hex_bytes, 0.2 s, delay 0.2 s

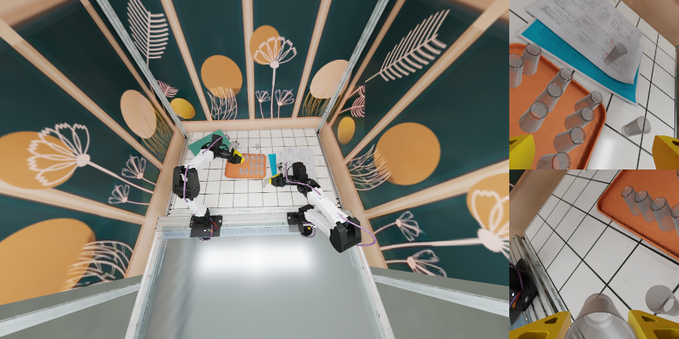R 86 770 368, -86 43 27, 50 60 63, 31. L -100 764 525, 88 46 9, 34 -50 -80, 69. Camera 946, -2 87 49, 100 2 0

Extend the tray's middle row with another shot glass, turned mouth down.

8D77F186E8E58F68DACE07C99017FA78F9747113E9
